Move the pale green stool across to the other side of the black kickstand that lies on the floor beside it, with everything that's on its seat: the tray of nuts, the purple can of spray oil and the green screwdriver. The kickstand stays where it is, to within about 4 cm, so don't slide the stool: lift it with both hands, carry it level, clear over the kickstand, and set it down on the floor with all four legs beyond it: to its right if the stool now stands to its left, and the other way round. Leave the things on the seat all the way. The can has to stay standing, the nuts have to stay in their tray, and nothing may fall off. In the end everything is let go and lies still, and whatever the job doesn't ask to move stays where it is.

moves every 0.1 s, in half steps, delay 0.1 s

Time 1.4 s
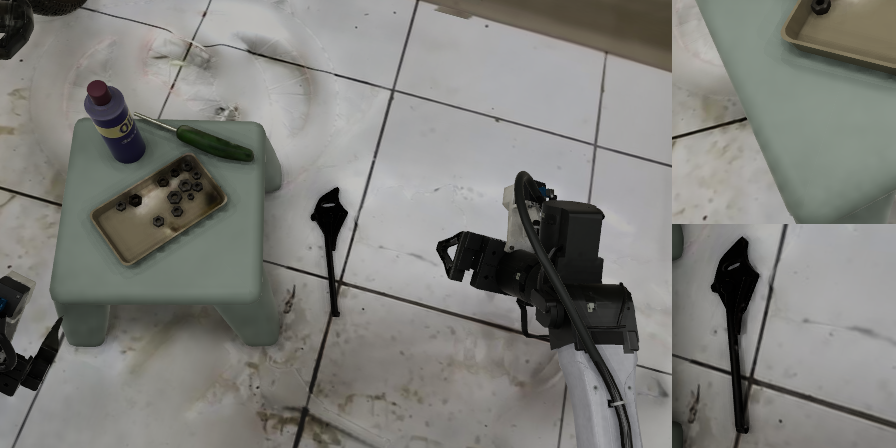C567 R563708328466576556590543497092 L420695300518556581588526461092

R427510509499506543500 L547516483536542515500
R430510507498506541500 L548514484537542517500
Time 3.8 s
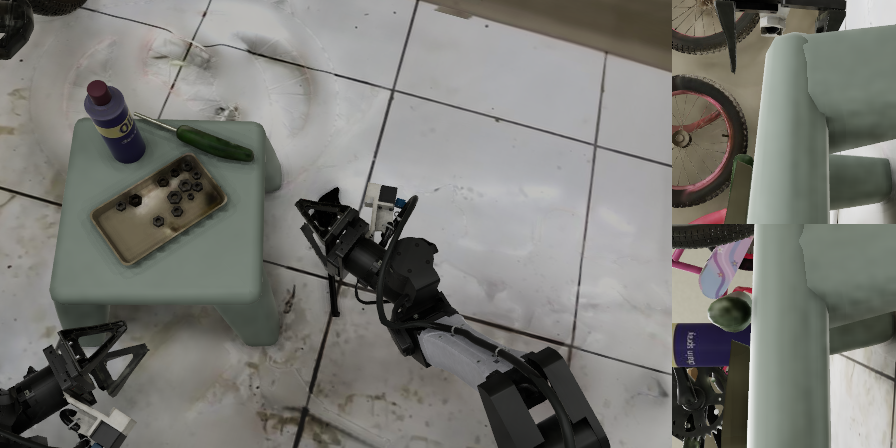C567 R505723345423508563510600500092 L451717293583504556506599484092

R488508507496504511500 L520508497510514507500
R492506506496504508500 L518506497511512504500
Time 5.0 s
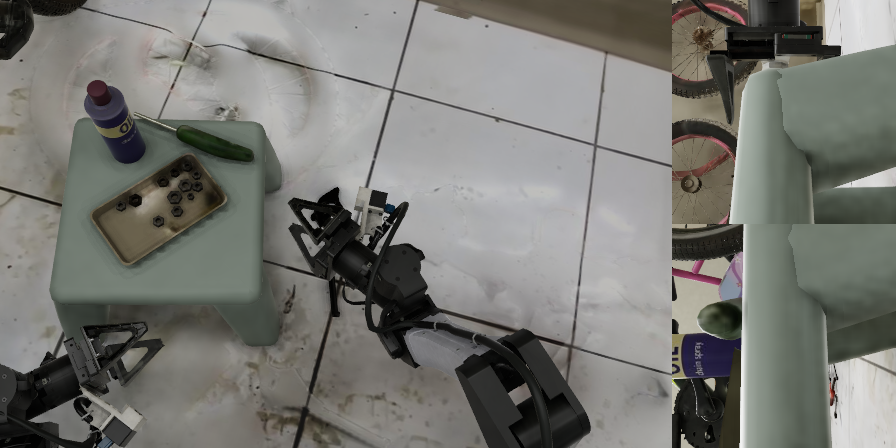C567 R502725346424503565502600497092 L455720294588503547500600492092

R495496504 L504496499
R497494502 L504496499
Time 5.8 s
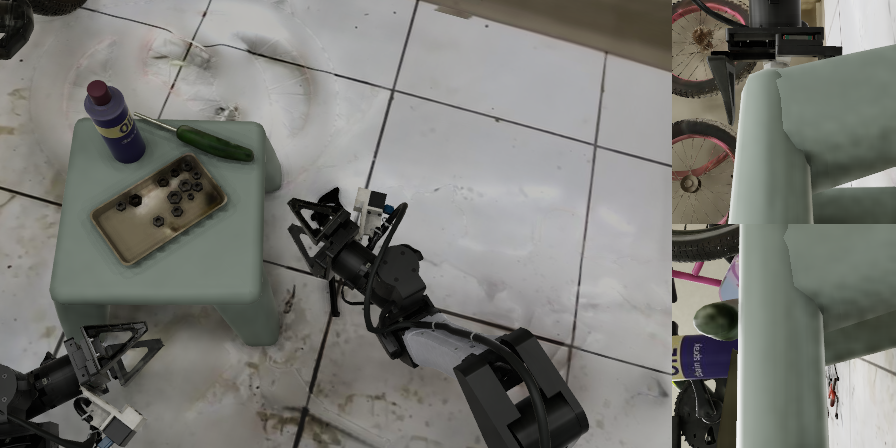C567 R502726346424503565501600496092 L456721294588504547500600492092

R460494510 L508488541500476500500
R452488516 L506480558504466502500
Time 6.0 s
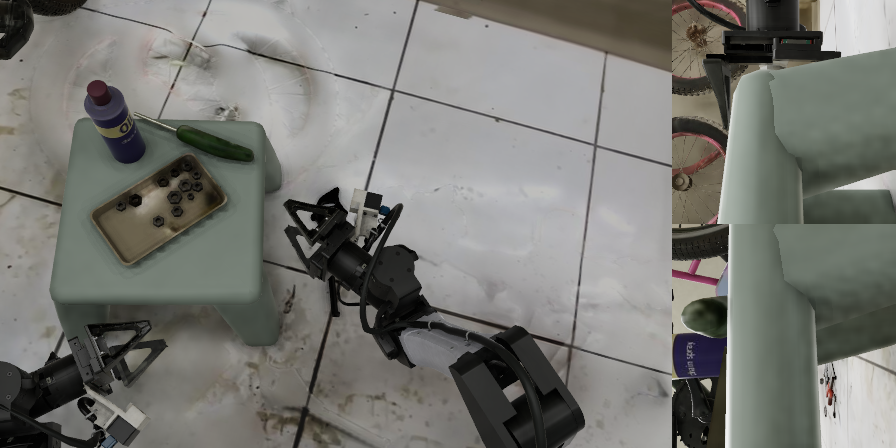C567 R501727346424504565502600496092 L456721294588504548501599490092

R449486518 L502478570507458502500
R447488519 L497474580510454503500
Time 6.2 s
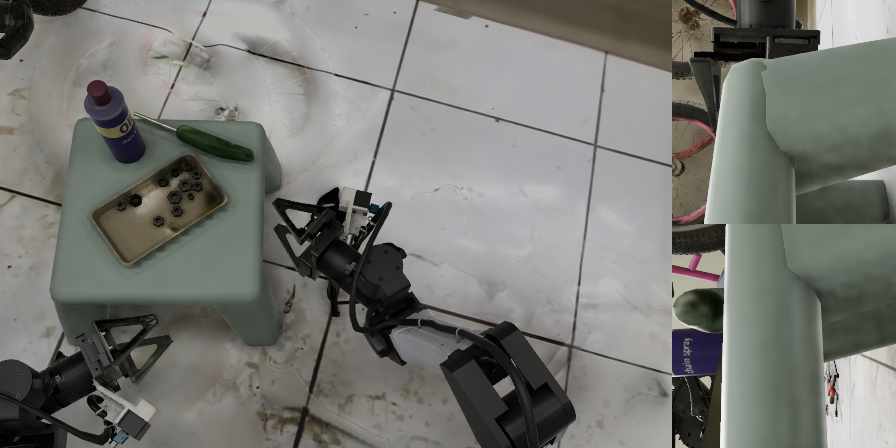C567 R495726346424503565501600497092 L459722297584506554501599487092

R466492515 L491474566508462501500
R469492515 L489472563510464500500
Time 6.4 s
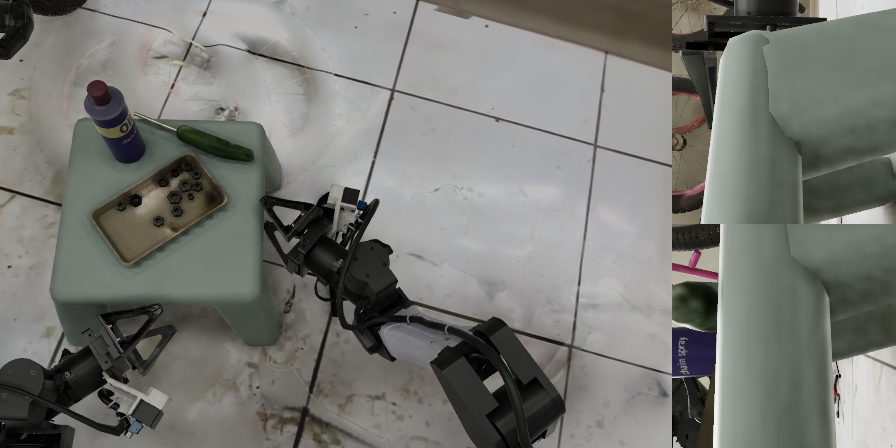C567 R491726347424503564501600497092 L459722301579507561501599488092

R472490516 L493474558510466500500
R469490515 L496472555510470500500
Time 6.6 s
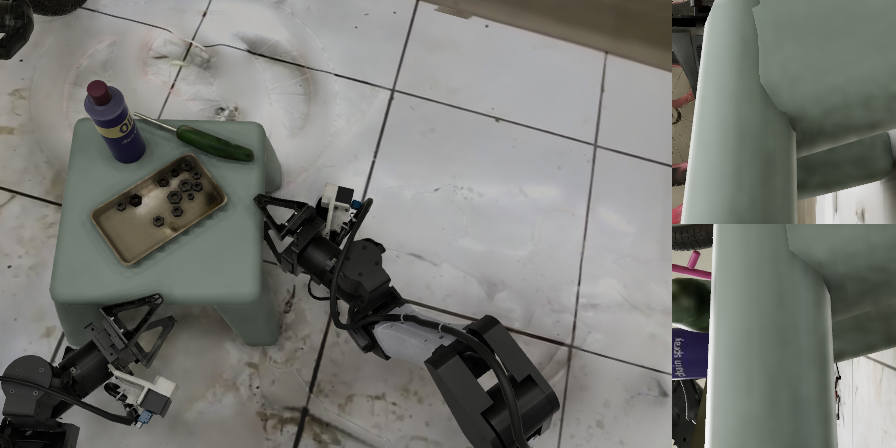C567 R490727348424503565501600497092 L459723304575508566501599487092

R476490511 L494470546508476501500
R481492511 L494470542510480500500
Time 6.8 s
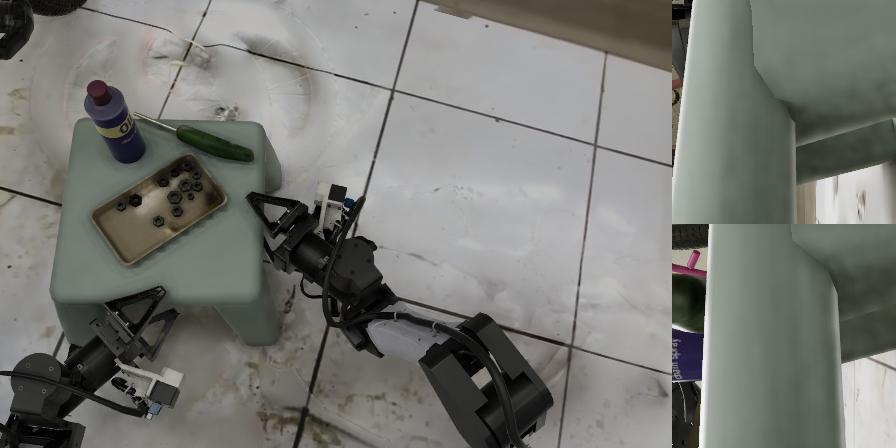C567 R487726348424503565501600497092 L460723307570508571501599488092

R486492511 L498470538509486498500
R483490510 L502474536507488500500
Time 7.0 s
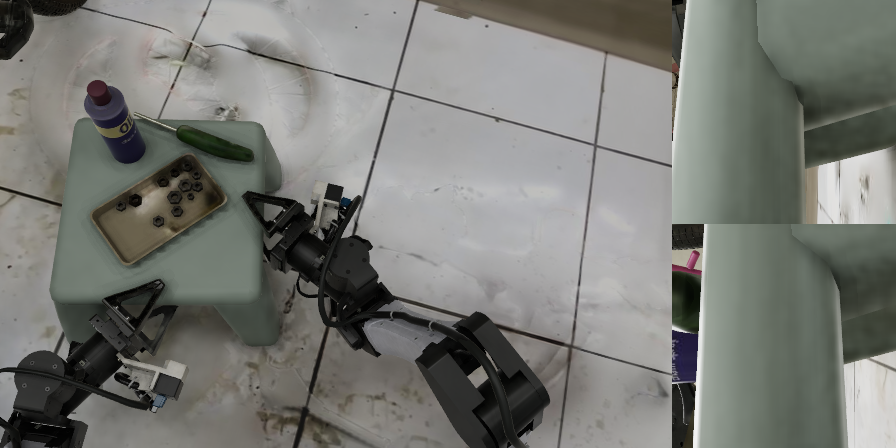C567 R486727349424503565501600497092 L459723309566508574501599488092

R483490510 L503470535509490498500
R486490508 L503466528510492500500
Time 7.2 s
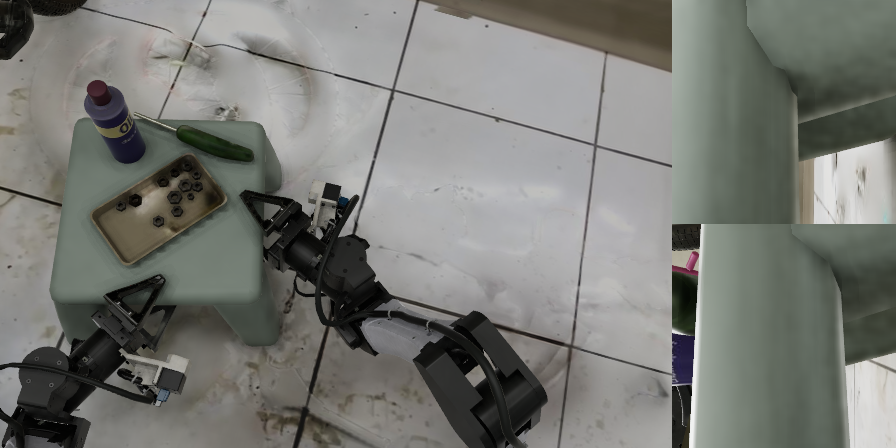C567 R485727349424503565501600497092 L459724311564509576501599487092

R495492506 L501470519509496498500
R501492504 L503470508509498498500
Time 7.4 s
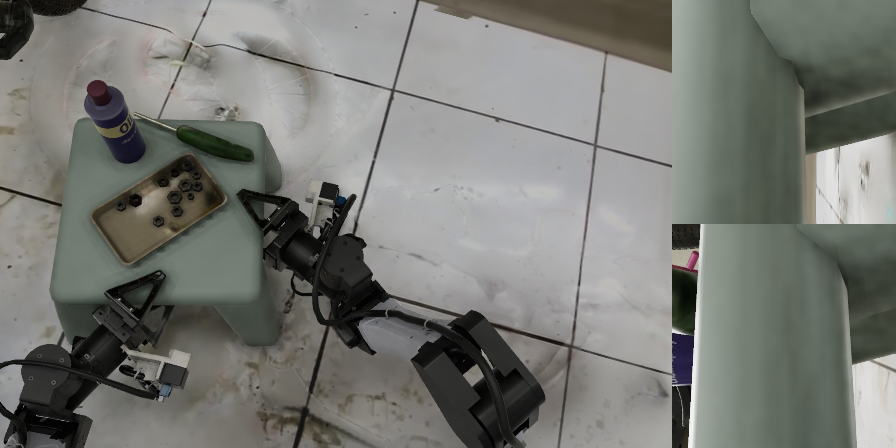C567 R484726349424503565501600497092 L459723312563509577501599488092

R501494504503500500460 L505470506509500498460
R501494504503500500460 L505470506509500498460
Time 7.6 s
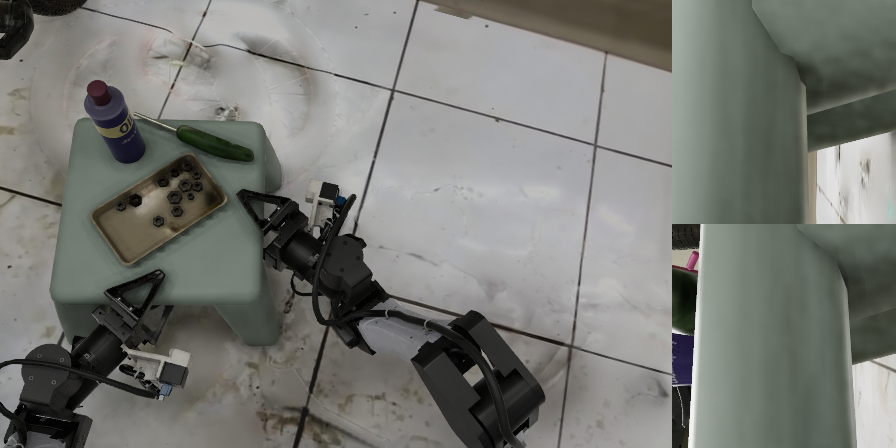C567 R484726349424503565501600497092 L459723313563509577501599488092

R501494504503500500460 L505472506509500498460
R501496504500500500460 L504488505503500500460
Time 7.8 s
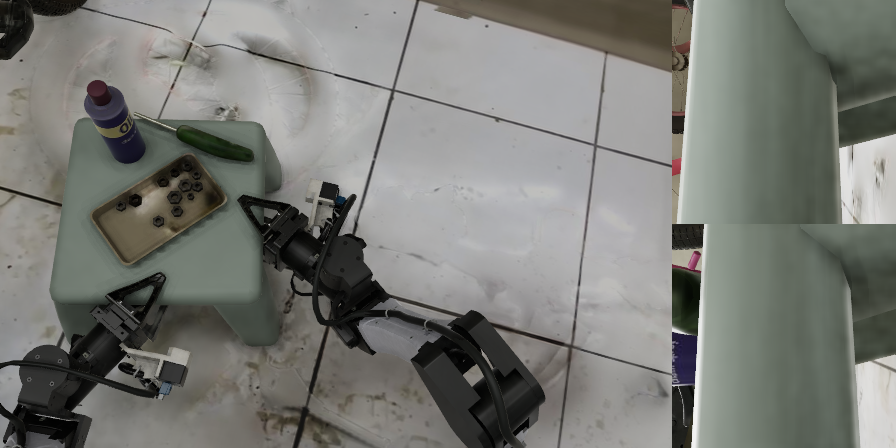C567 R484726349424502565501600498049 L459721313563506578502600491050

R501502504499500498460 L504494505500500500460
R500502503499500498460 L504494505500500500460
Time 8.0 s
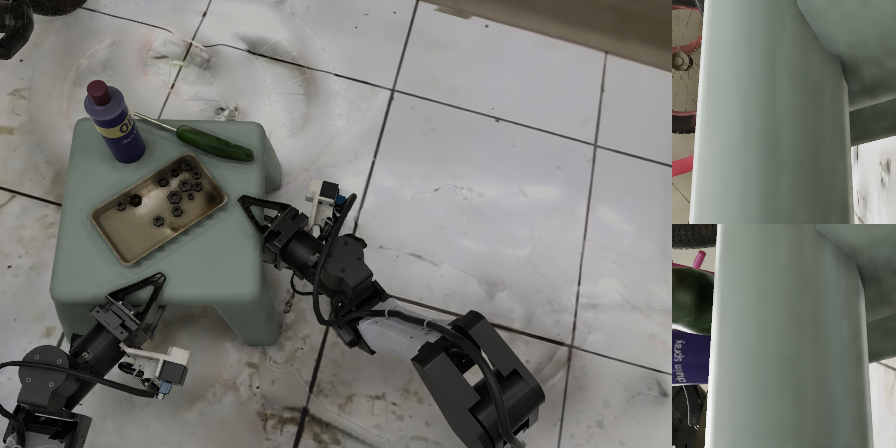C567 R484725349424501565500600498045 L459720313563505578502600492046

R501500504499500498460 L504494505500500500460
L504494505
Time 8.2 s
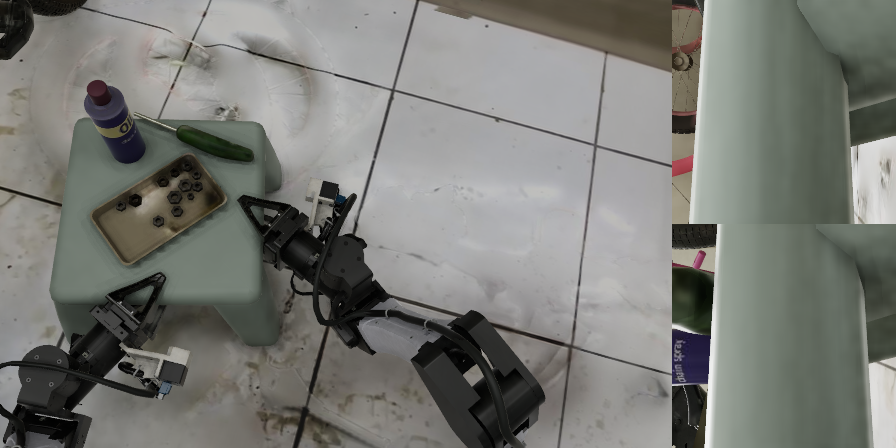C567 R484725349424501565500600498045 L459720313563505578502600492046

L504494505
L504494505
L504494505
L504492505
L504492505
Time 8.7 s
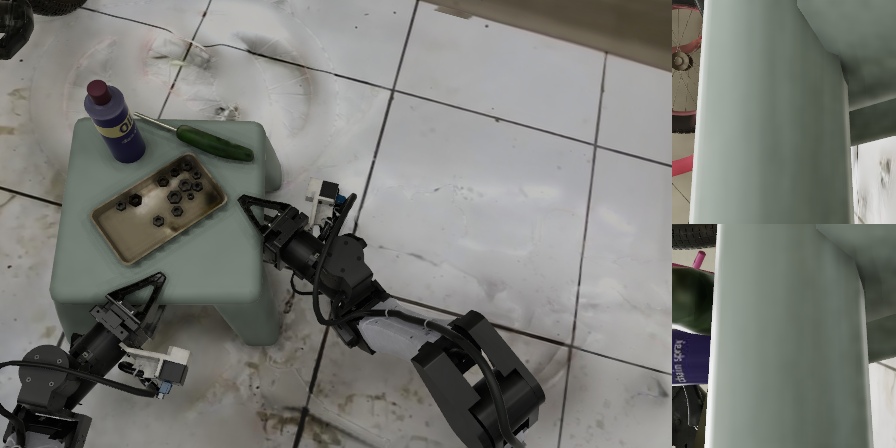C567 R484725349424501565500600498045 L459720313562505578502600492046

L505494504
L504496502
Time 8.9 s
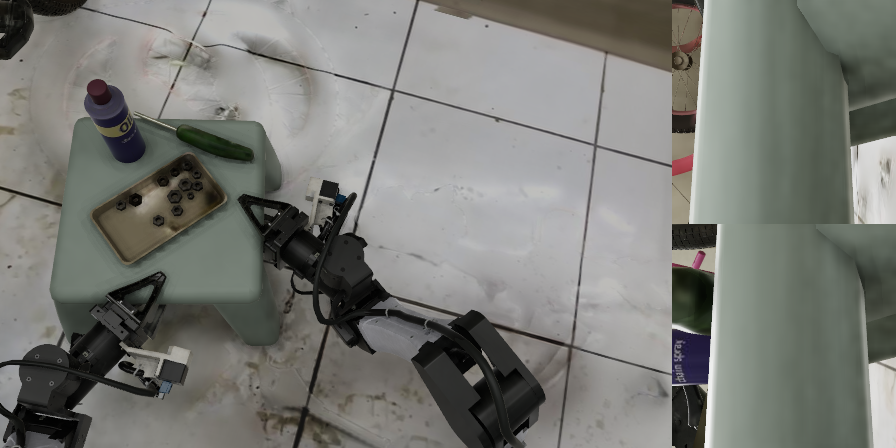C567 R484725350424501565500600498045 L459720313562505578502600492046

L502496503
L504496502
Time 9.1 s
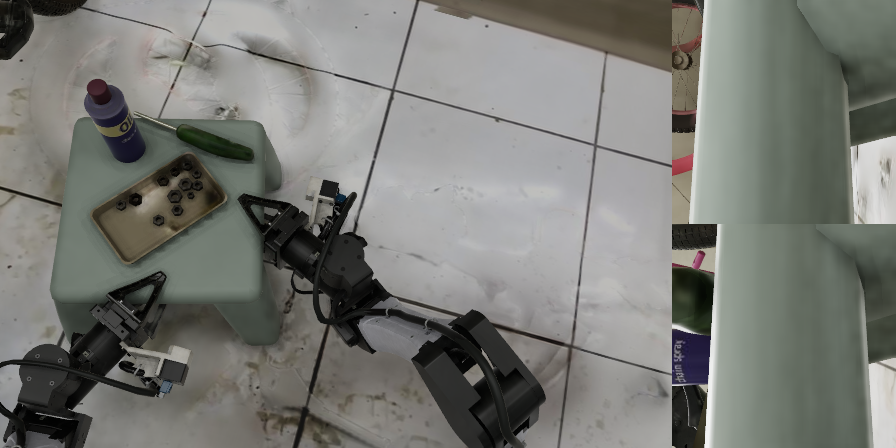C567 R484725350424502565500600498045 L459720313562505578502600492046

L504496502
L504496502
L504496502
L504496502
L503496500
L503496500
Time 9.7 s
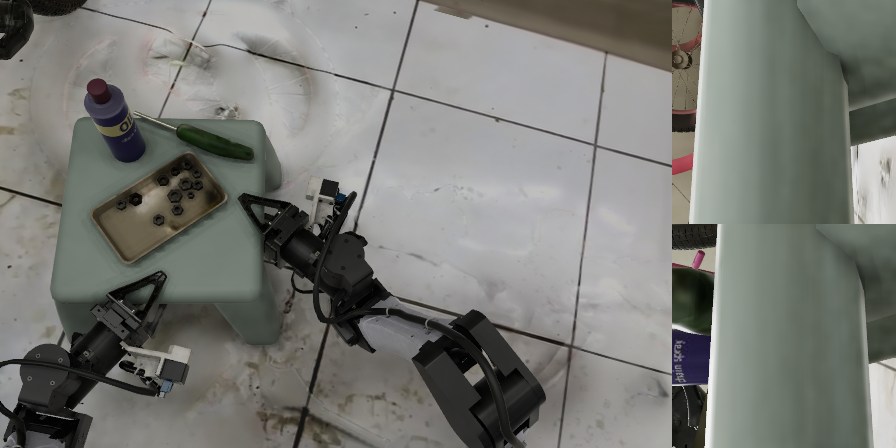C567 R484725350424502565500600498046 L459720313562505578502600491046

L503496500
L503496500
R501468502512502503490 L502476499512500503490
R501434502524502505490 L502454499524502505490
R501414502526502505490 L502434499528502507490
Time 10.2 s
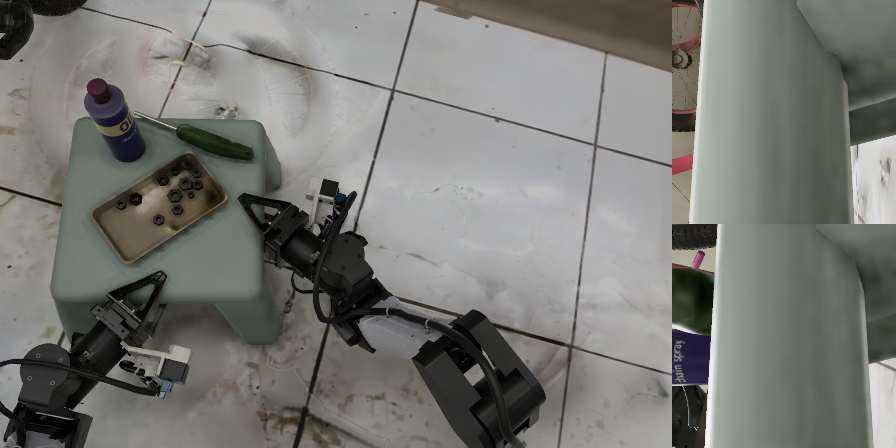C567 R484725350424502565500600498046 L459720313562505578502600491046

R501390502532502506490 L502416499533502508490
R503366500539502509490 L500396500539502509490
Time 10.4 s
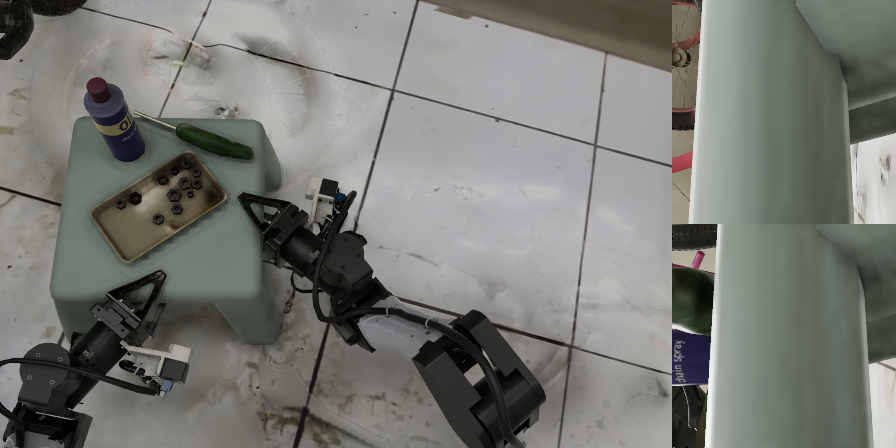C567 R484725350424502565500600498046 L459720313562506579502600491046

R505346496544502510490 L503382500544504510490
R505348496547502510490 L504386499546504508490
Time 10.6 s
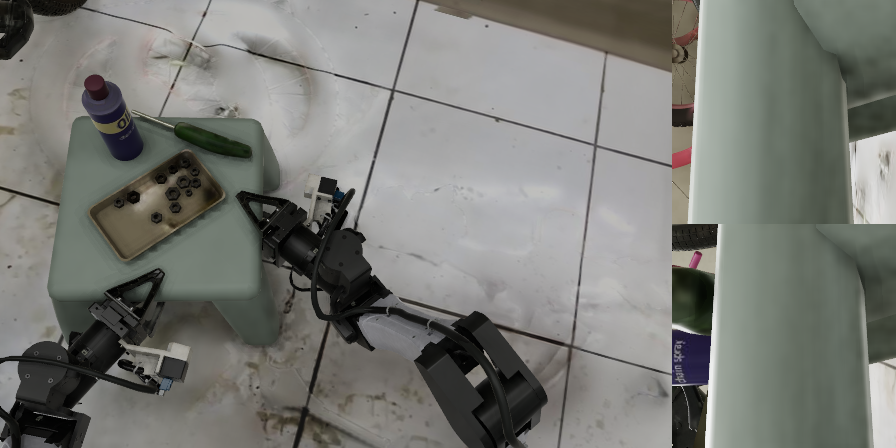C567 R483724350424503565501600496046 L459718314561507579502599490046

R505352494547502510490 L504392499547504510490
R514324489546502511490 L514364495547506510490
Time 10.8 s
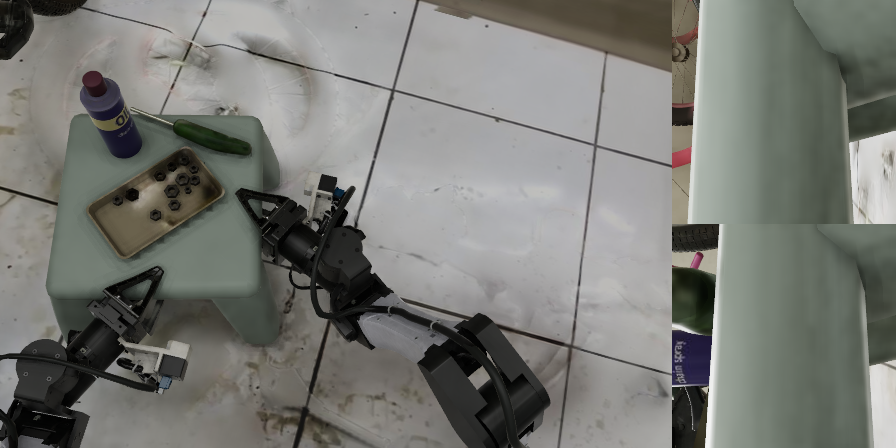C567 R483722351424503565501600497046 L459716314560507579502599490046

R514332489544502510490 L512368493544506510490
R511336487547500510490 L512374493549506509490
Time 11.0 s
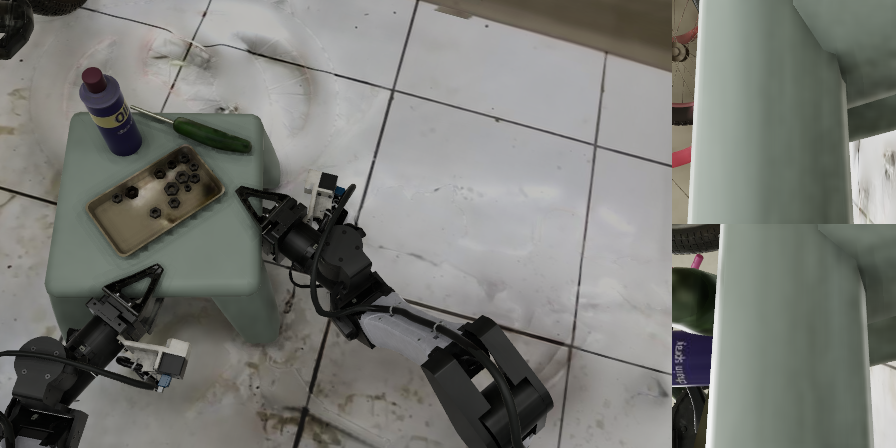C567 R483721351425504566501600496045 L459714314561508579502599489046

R506350488548498512490 L508390494550504510490
R514330485543500511490 L516366491544504510490
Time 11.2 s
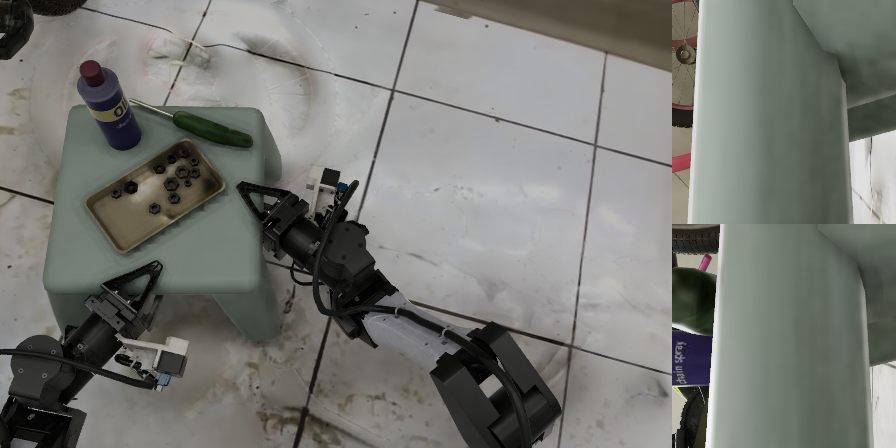C567 R484717351425502566501600498045 L459712314561506579502600491046

R515336484542500509490 L516370491543504511490
R513336483546498511490 L514374489547504510490
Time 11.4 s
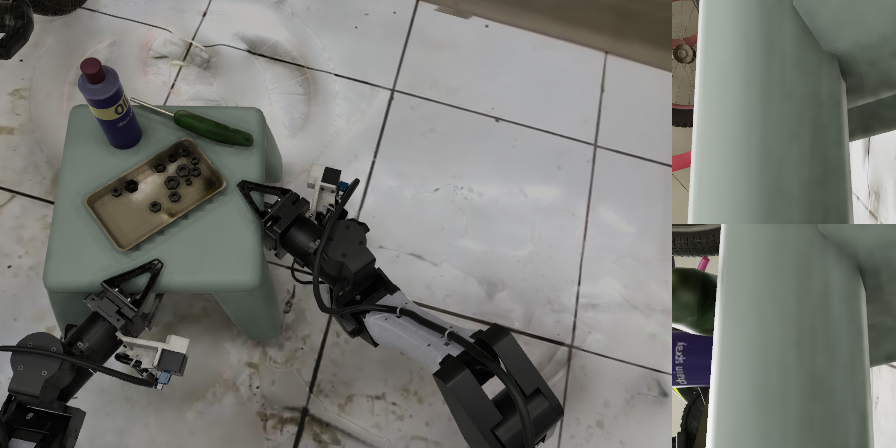C567 R484716351425504566502600495045 L460710314561508579502599488046

R508346484548498512490 L510386490551504512490
R532352486544500510490 L532386493544506510490
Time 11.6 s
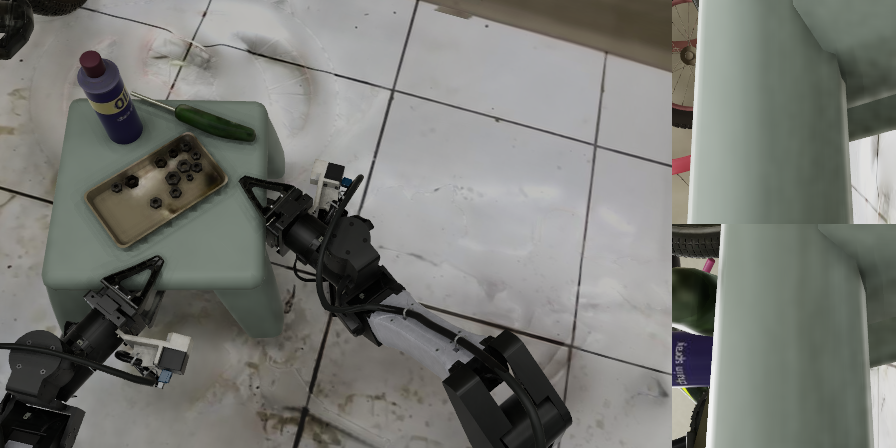C567 R485713351425503566501600497045 L460707314561507579502600490046

R532358486542500509490 L532392493544506510490
R552346486542500509490 L551380495544506510490
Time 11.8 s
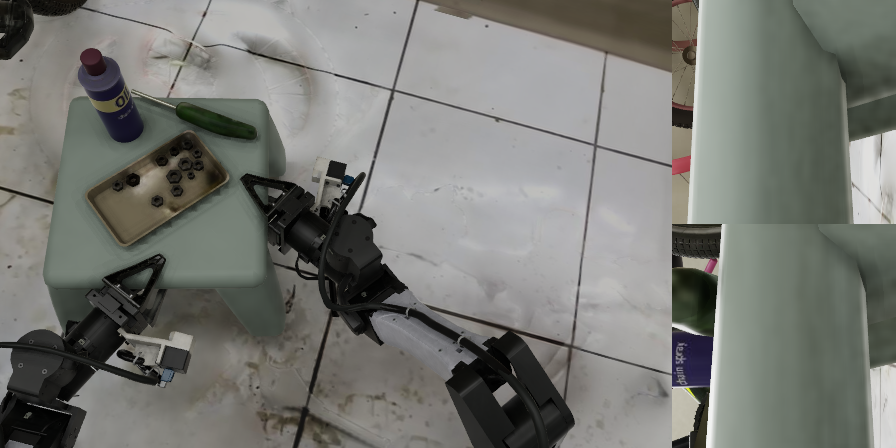C567 R486712351425503566501600497045 L461706315560507579502600490046

R541360485540500510490 L540392493543508511490
R559376486537500510490 L558404497540508510490
